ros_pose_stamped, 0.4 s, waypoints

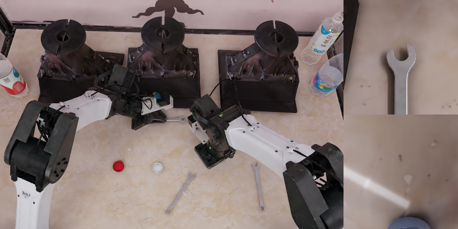R 276 -126 30, 0 1 -100, 54 -84 -1, 4. L 402 21 16, 3 -77 -64, -100 -3 0, 8. Camera 2 1 873, 43 -1 -90, 1 -100 2
right_pose: {position: {x: 0.2755, y: -0.1257, z: 0.0298}, orientation: {x: -0.959, y: -0.284, z: -0.004, w: 0.004}}
right_gripper: {position: 0.0041}
left_pose: {position: {x: 0.4016, y: 0.0213, z: 0.0156}, orientation: {x: 0.650, y: -0.629, z: 0.307, w: 0.296}}
left_gripper: {position: 0.0083}

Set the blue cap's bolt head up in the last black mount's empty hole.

right_pose: {position: {x: 0.2749, y: -0.1265, z: 0.0415}, orientation: {x: -0.959, y: -0.284, z: -0.015, w: 0.006}}
right_gripper: {position: 0.0000}
left_pose: {position: {x: 0.4014, y: 0.0212, z: 0.0157}, orientation: {x: 0.650, y: -0.629, z: 0.307, w: 0.297}}
left_gripper: {position: 0.0264}
